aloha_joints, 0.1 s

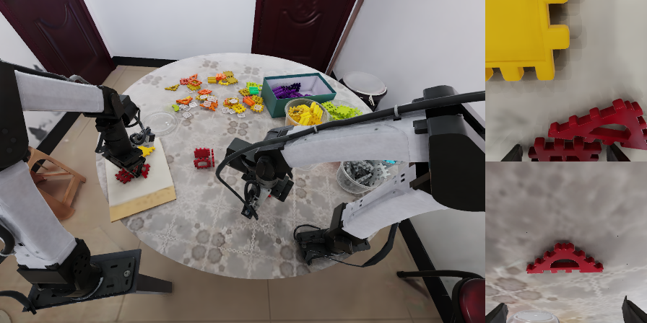R joints 54 88 48 -51 21 -86, 185 -158 49, 28 -21 -94, 63 77 1, 90. L joints -10 112 71 -59 -4 27, 303 272 19, -14 10 -98, -60 -80 1, 64. Camera -79 -1 563, 56 -15 -81, -15 -99 8
[-0.171, 1.958, 1.248, -1.029, -0.066, 0.472, 0.70, 0.948, 1.535, 0.834, -0.888, 0.366, -1.497, 0.99]

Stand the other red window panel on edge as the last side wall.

[-0.171, 1.957, 1.248, -1.029, -0.063, 0.470, 0.62, 0.948, 1.535, 0.834, -0.888, 0.366, -1.497, 1.00]
